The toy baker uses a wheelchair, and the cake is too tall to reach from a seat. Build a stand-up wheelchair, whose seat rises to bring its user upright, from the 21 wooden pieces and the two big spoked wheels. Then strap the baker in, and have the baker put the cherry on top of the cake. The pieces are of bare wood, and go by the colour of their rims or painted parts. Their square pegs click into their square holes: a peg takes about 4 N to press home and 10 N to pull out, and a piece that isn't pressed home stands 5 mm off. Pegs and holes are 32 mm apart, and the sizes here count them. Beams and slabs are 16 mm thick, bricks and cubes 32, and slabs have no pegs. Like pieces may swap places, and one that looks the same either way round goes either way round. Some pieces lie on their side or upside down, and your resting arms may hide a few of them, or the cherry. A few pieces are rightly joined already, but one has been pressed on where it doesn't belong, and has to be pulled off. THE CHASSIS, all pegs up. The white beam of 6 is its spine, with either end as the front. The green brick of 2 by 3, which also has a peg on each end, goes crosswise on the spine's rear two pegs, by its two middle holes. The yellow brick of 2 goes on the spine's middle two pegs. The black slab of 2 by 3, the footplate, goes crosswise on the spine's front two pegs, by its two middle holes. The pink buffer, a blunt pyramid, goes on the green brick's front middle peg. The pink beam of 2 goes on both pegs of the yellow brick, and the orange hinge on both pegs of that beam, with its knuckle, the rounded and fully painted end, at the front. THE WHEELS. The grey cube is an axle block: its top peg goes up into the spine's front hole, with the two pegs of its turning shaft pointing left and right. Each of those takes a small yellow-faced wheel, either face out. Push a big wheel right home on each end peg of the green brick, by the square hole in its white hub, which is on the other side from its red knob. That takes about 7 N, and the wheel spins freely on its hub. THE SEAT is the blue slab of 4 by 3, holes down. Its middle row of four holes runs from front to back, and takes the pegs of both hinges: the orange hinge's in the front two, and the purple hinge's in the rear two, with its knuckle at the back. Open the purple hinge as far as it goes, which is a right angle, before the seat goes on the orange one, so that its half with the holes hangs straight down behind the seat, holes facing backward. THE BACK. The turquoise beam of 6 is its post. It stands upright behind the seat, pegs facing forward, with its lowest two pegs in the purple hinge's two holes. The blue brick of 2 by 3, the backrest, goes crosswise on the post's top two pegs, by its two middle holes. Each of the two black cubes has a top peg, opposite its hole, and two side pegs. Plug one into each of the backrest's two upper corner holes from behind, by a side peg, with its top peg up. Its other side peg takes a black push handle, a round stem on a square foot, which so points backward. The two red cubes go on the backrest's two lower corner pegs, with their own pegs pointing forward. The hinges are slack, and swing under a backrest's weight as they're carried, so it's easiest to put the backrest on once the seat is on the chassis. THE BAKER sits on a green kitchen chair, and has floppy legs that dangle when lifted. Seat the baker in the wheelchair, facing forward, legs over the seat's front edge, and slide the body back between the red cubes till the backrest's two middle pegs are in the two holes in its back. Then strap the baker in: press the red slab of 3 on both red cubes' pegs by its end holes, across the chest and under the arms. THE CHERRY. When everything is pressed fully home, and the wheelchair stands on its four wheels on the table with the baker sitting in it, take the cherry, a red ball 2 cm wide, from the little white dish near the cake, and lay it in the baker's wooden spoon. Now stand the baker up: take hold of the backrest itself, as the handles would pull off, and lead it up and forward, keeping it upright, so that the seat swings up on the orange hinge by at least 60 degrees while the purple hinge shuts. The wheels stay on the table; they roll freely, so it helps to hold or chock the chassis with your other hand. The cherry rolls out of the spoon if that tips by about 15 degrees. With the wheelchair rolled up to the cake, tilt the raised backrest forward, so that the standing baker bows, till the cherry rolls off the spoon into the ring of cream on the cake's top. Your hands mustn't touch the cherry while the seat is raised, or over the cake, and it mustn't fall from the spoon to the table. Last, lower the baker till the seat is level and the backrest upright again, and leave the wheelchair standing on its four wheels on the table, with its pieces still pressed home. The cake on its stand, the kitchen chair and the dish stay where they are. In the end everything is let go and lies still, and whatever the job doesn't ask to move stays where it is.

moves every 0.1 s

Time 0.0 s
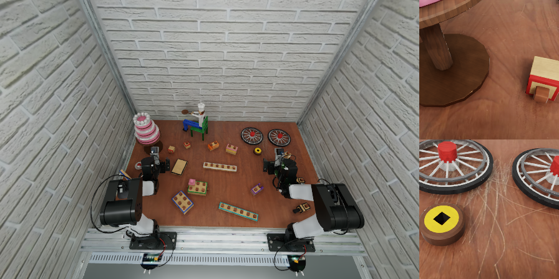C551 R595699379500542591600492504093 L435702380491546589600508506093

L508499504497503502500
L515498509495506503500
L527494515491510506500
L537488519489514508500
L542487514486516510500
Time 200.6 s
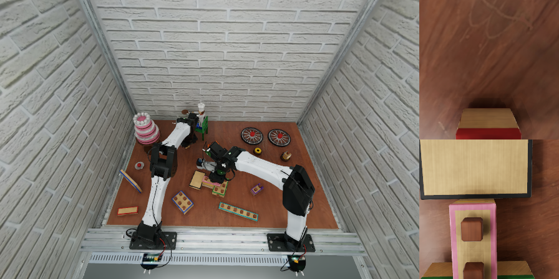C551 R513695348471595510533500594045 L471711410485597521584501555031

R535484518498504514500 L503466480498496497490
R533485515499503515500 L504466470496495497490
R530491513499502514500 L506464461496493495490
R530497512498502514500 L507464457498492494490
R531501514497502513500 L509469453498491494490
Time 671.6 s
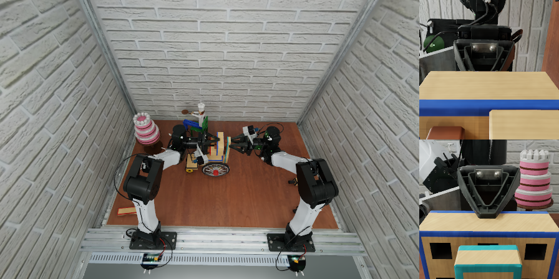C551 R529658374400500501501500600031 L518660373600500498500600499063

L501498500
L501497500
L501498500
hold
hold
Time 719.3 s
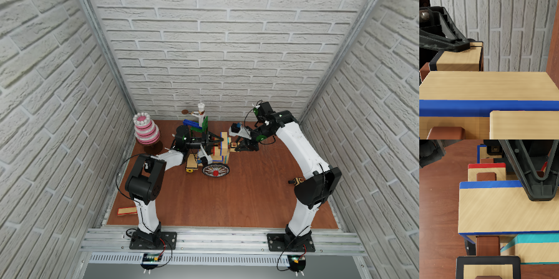C551 R535654364434575502504501600031 L523659373600498498502600500063

R493501499
R493501499
R493501499
R493501499
R494501499
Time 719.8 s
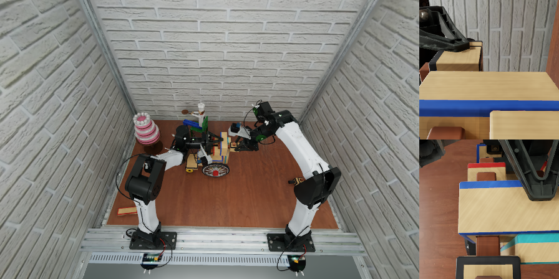C551 R535654364435576502505501600031 L522659373600498498502600500063

R494501499
R495501499
R495501499
R495501499
R495501499
R495501499
R495502498
R495503498
R495504498
R496505498
R496506498501499500490
R496506497
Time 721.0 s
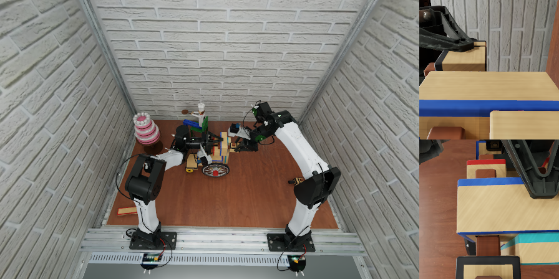C551 R534655364435576502504501600031 L522659373600499498501600500063

R496504497
R501504497
R502505497
R502505497501500500490
R502505497
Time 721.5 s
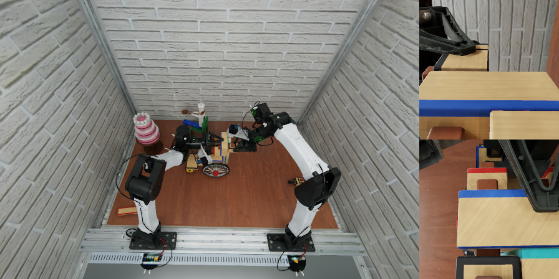C551 R533656364435576503504499600031 L523659373600499499501600501063

R502505497
R502505496
R502505496
R502505497
R502505497
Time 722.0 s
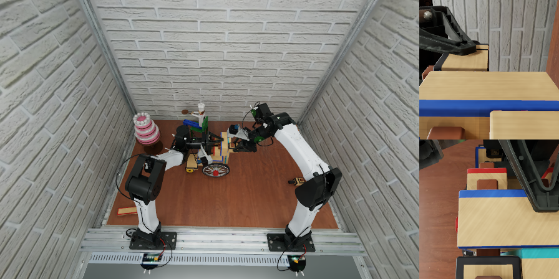C551 R533656364434575504504499600031 L523659373600499499501600501063

R502505496
R502505496
R502505497
R502505496
R497501497499499500490 L501500500
R492497498500499501490
R489495498500498502490 L503500499
R487494497501497504490 L505500498
R485492496501495506490 L506501498
R481490496502494508490 L508501497
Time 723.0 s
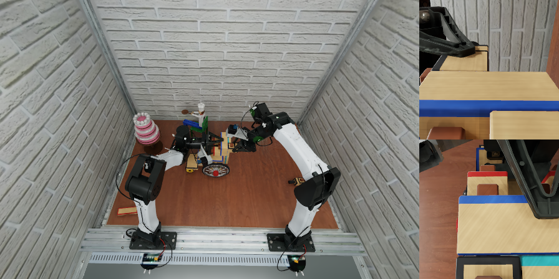C551 R533655364435576503504499600031 L523659372600498498502600501063

R481490496502494509490 L508501497
R478488496502494510490 L509501497
R476487495503493511490 L511501496
R473485494503492512490 L512501496
R471484494503491513490 L513501495499501501490
R468482493503490515490 L514502495
R467482493503490515490 L515502495
R467482493503490515490 L515502495
R467482493503490515490 L515502495
R467482493503490515490 L515502495
R467482493503490515490 L515501495
R467482493503490515490 L515501495
R467482493503490515490 L515501495
R467482493503490515490 L515501495
R467481493504490515490 L515501495
R467482493504490515490 L515501495
R467482493503490515490 L515501495
R467482493503490515490 L515501495
R467482493503490515490 L515501495
R474485495503492512490 L511501496
R480489496502494509490 L508501497
R486492497502496507490 L505501498499500500490
R492496498501498504490 L503500499
R495497499500498503490 L502500499
R498499499500499501490 L500500500
R497499499500499501515
R497499499500499501515
R497499499500499501514
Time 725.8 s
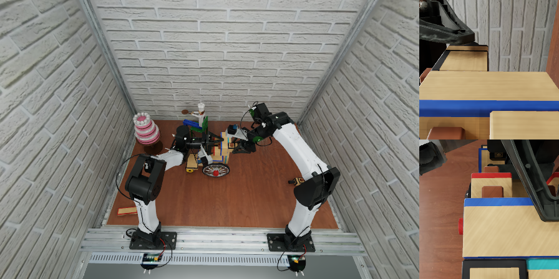C551 R532655364435576502504500600044 L523659373600498499502600500063

R498499501
R498499501
R498499501
R507490501
R516480501
R527471499500504500500
R536468495499509499500
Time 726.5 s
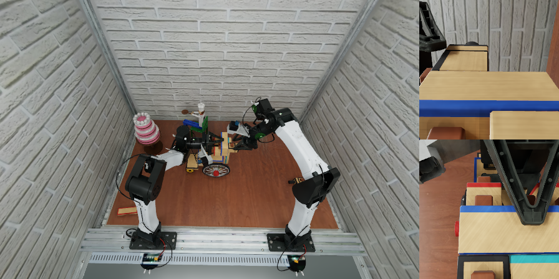C551 R534649365434575505504497600045 L523658372600498498502600500063

R533481492496509498500
R531491490494515496500
R529493488494520495500
R532493488495526494500
R533493493497529494500
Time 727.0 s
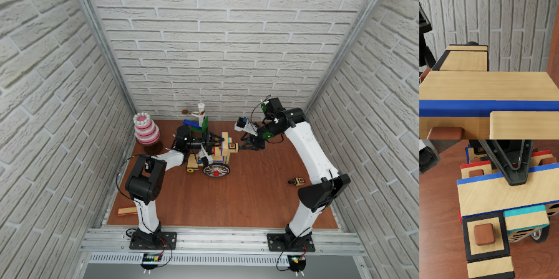C551 R541646363437577511522504598045 L523658372600498498502600500063

R532498498499531492500
R531503502499531491500
R531506504500532490500
R529506504502532491500
R529505503503533492500
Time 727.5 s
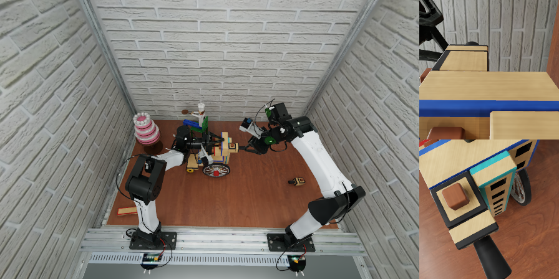C551 R548648361450583527552504585045 L523658372600498498502600500063

R531502504505533493500
R532500506506534494505
R533501506506534495505
R533506506505534495500
R534510506504534494500
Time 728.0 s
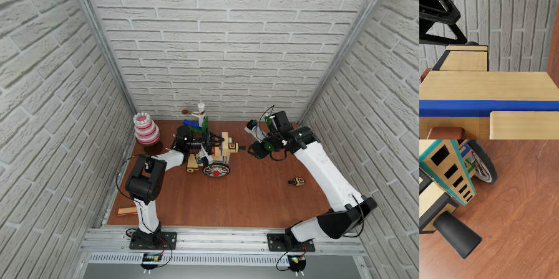C551 R554651361467585542577499563049 L523658372600498498502600500063

R535513506503534494500
R536514505503534494500
R537513504504535494500
R538511503506534494500
R538509502508534494500
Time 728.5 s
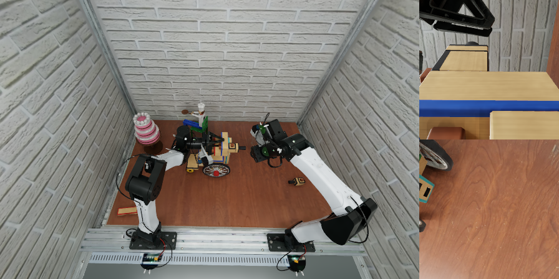C551 R560660361487587547594496534049 L523658372600498498502600500063

R539508501509534494500
R540506500510534494500
R541505500511534494500
R541503499513534494500
R541502498515534494500
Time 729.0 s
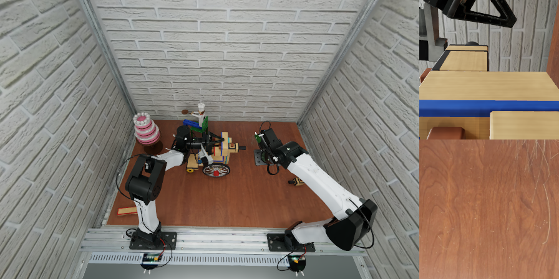C551 R568666359508585552600490500049 L523658372600498498502600500063

R542502498516534494500
R543501498516534494500
R545506502514534494500
R545510504511534494500
R547516504509534494500
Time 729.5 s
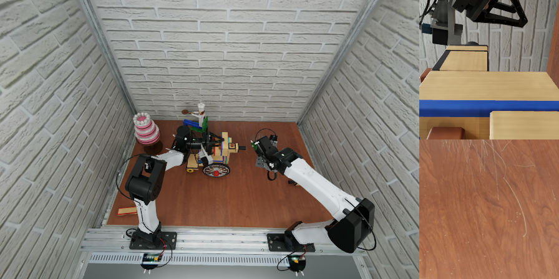C551 R576671359527579554594490467049 L523658372600498498502600500063

R548521504507534493500
R551524501506534492500
R550523500507534491500
R550521497508533490500
R551520495508533489500
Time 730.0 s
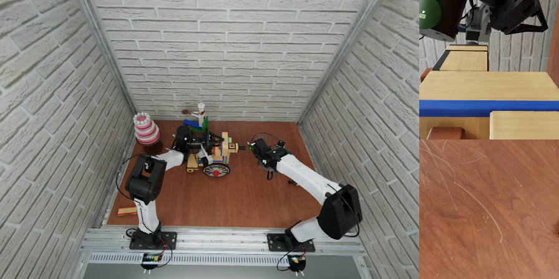C551 R587683360547578542575490435049 L523658372600498498502600500063

R552519492508532488500
R553517491509532487500
R553516488509531485500
R552515486510530484500
R552514483510529483500
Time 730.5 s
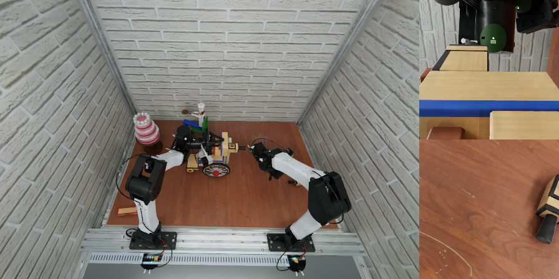C551 R599694358564572527547491412049 L523658372600498498502600500063

R551512482510527483500
R543504484508521484500
R538500485508517484500
R535498485507515484500
R535498484505514484500
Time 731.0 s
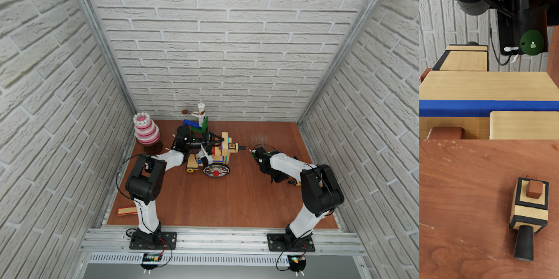C551 R608701355574565517524497403049 L523658372600498498502600500063

R534498484503512484500
R530494486502508486500
R527492486501507486500
R526492486500506486500
R527493486500506486500
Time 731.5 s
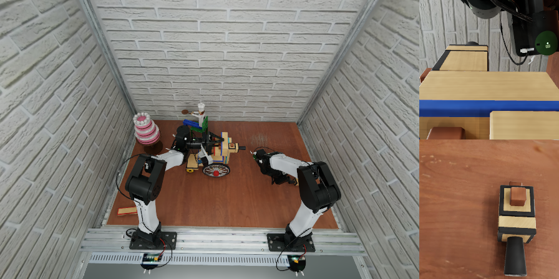C551 R611703354577562513515501401049 L523658372600498498502600500063

R528493485499506486500
R528493485499506486500
R524492486498505486500
R522491487498503487500
R520489488497502488500
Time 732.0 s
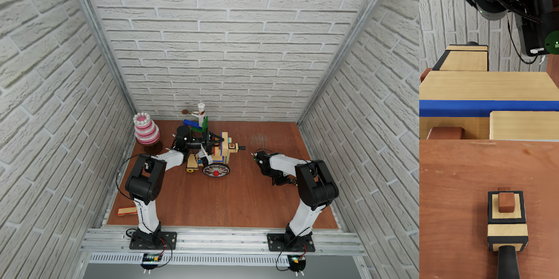C551 R614705352580559509509504400049 L523658372600498498502600500063

R520487488496501488500
R519487489496501488500
R519487489496501489500
R519487489496500489500
R519487489495500489500
R519487489495500489500
R519487488495500489500
R519487488495500489500
R519487488495500489500
R519487488495500489500
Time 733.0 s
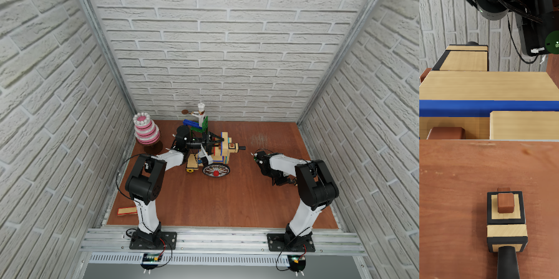C551 R614705352580559509508504400049 L523658372600498498502600500063

R519487488495500489500
R516487490496500489500
R511488494497499491500
R507490498499499494500
R505492499499499496500
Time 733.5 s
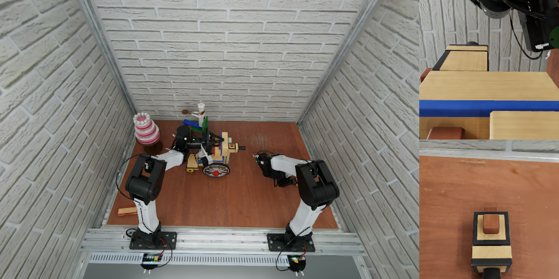C551 R617704350584554507508500400049 L523658372600498498502600500063

R505493499500499496500
R504493499500499496500
R504493499500500496500
R504493499500500497500
R504493499500500497500
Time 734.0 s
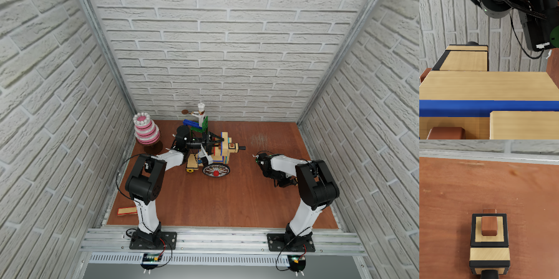C551 R618703349584553507508500400049 L523658372600498498502600500063

R503493500500500497500
R503493500500500497500
R503493500500499497500
R503494501
R503494501501500497500
R509505502502500497500
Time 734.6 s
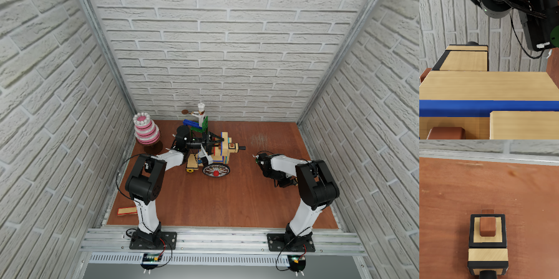C551 R618703349584553506508499400049 L523658372600498498502600500063

R514514502502500496500
R515518503502500496500
R516516506502499496500
R515512509502498497500
R516508509502498497500
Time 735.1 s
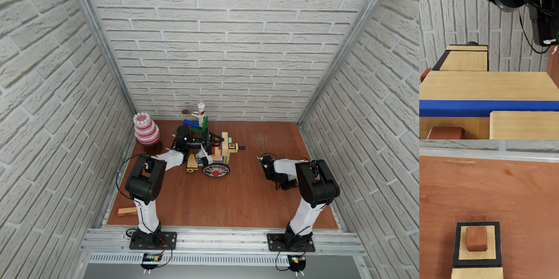C551 R624710348585553505506499400049 L523658372600498498502600500063

R511504509502498497500
R509503508502498497500
R508502507502498497500
R510503505501499496500
R511502505501499496500
